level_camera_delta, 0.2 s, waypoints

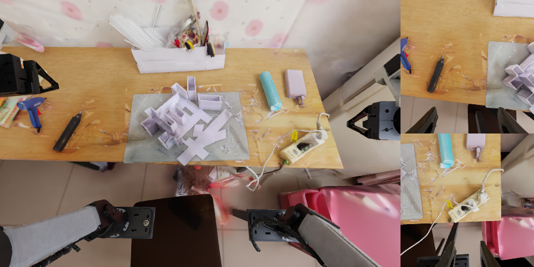R 349 313 159, 5 92 40, 100 -3 -4, 31. L -371 283 240, -4 89 46, 100 -1 10, 73. Camera 1291, -1 92 40, 100 1 0

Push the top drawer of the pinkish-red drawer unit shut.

R512527479499494500499 L467515512502504499499
